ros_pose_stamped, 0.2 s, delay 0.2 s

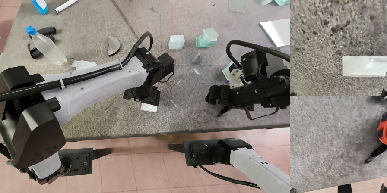R 191 -310 135, 20 -5 -98, -22 -98 0, 91. L 232 -14 68, -2 5 -100, -26 -97 -4, 90. Camera 60 -3 574, 35 -5 -94, -6 -100 3
right_pose: {position: {x: 0.1906, y: -0.3098, z: 0.1346}, orientation: {x: 0.988, y: -0.111, z: 0.103, w: 0.014}}
right_gripper: {position: 0.0914}
left_pose: {position: {x: 0.2315, y: -0.0140, z: 0.0683}, orientation: {x: -0.991, y: 0.130, z: 0.013, w: 0.022}}
left_gripper: {position: 0.0905}

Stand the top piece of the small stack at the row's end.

right_pose: {position: {x: 0.1907, y: -0.3100, z: 0.1346}, orientation: {x: 0.988, y: -0.111, z: 0.103, w: 0.014}}
right_gripper: {position: 0.0917}
left_pose: {position: {x: 0.2221, y: -0.0423, z: 0.0538}, orientation: {x: -0.988, y: 0.120, z: 0.096, w: 0.019}}
left_gripper: {position: 0.0918}
